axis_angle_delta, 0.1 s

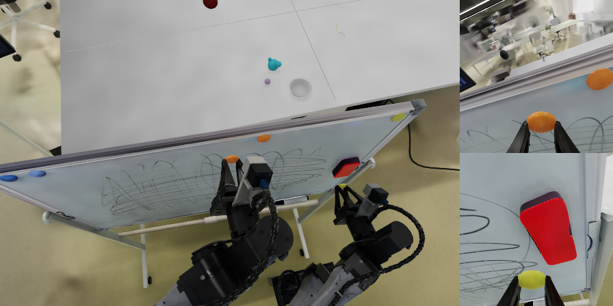R 219 -352 353, 97 -3 -22, -10 -94 -33, 27. L 268 -47 605, 99 -4 -14, -9 -94 -32, 27. Camera 74 5 1142, 38 -9 -92, -23 -97 0

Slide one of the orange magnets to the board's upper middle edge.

right position: -0.1 -0.8 -2.5; rotation: -0.12 -0.92 0.38 2.8; gripper: 1.6
left position: -0.1 1.4 -0.1; rotation: -0.99 0.12 0.10 5.2; gripper: 1.6
